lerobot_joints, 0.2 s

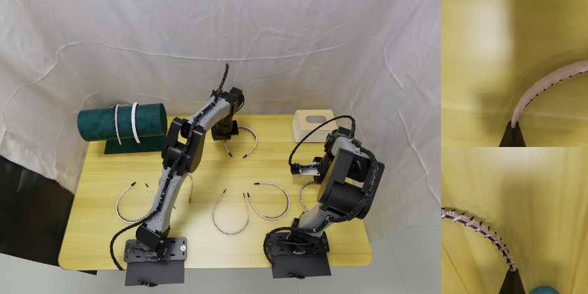R joints -28 91 49 -50 0 -109, 209 -342 24, -4 1 -100, 99 -16 -4, 1. L joints -31 139 118 -69 0 -36, 402 -12 19, -1 0 -100, 8 -100 0, 1. Camera -161 26 925, 51 -2 -86, -5 -100 0
{"right_j1.pos": -27.9, "right_j2.pos": 91.2, "right_j3.pos": 48.6, "right_j4.pos": -49.6, "right_j5.pos": 0.5, "right_j6.pos": -108.8, "right_grip.pos": 1, "left_j1.pos": -31.1, "left_j2.pos": 139.1, "left_j3.pos": 118.1, "left_j4.pos": -69.2, "left_j5.pos": 0.1, "left_j6.pos": -35.6, "left_grip.pos": 2}

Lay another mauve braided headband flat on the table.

{"right_j1.pos": -28.0, "right_j2.pos": 88.1, "right_j3.pos": 51.5, "right_j4.pos": -54.3, "right_j5.pos": 0.3, "right_j6.pos": -108.9, "right_grip.pos": 0, "left_j1.pos": -31.3, "left_j2.pos": 139.6, "left_j3.pos": 117.9, "left_j4.pos": -68.4, "left_j5.pos": -0.1, "left_j6.pos": -35.7, "left_grip.pos": 0}
